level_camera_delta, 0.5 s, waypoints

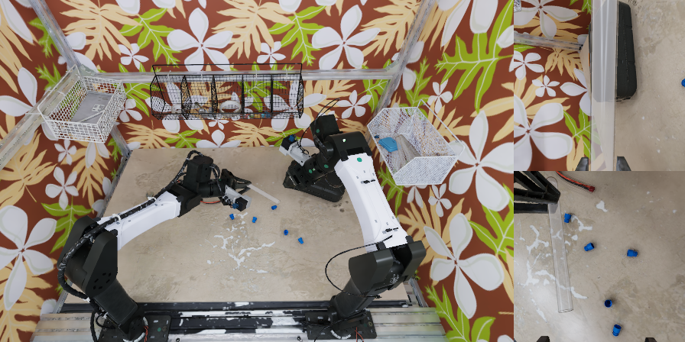R 100 584 457, -45 85 28, 72 16 68, 53. L -40 665 499, 83 41 38, -25 88 -39, 13. Camera 874, -1 76 65, 100 1 0

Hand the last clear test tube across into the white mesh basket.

R450529479496488511501 L506449484520508491487
